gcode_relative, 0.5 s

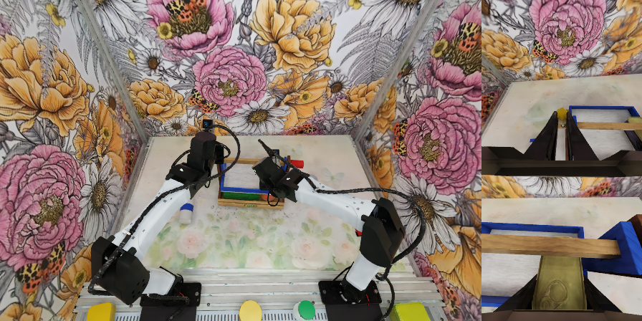R 371 -59 170, 71 -5 -70, -5 -100 3, 57. L 417 163 314, 92 -7 -39, -8 -100 0, 13. Camera -126 71 889, 63 -1 -78, -1 -100 0

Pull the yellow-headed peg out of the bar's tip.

T1 G91 G1 X-0.9 Y-0.5 Z-0.3 A0.2 B0.1 C-0.2 S40.3
T2 G91 G1 X0.0 Y-0.4 Z2.9 A0.0 B0.0 C0.0 S0.0
